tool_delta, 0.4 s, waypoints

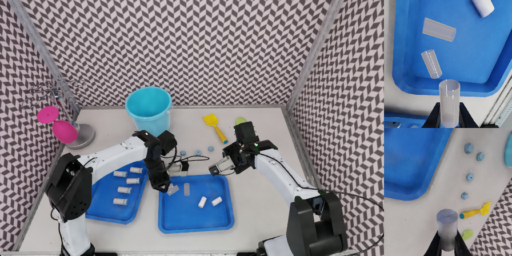R 126 748 456, -30 86 40, -47 -50 72, 16. L -117 793 364, 16 96 -21, 32 -25 -91, 22. Camera 881, -1 77 64, 100 1 0

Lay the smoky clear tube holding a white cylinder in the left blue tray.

R574588526443507489498 L518467449507520448495
